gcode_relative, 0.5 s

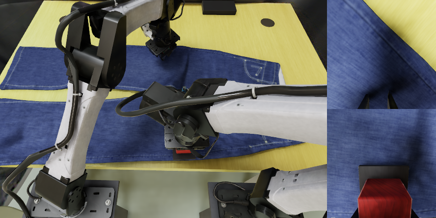R 153 -46 54, 22 -2 -98, 5 -100 3, 43. L 491 9 34, 23 -9 -97, 62 -76 21, 21. Camera -55 3 558, 52 1 -86, 2 -100 0

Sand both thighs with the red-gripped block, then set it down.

T1 G91 G1 X30.4 Y8.3 Z8.8 A1.4 B-6.7 C-1.2 S0.0
T2 G91 G1 X0.0 Y0.0 Z0.0 A0.0 B0.0 C0.0 S20.0
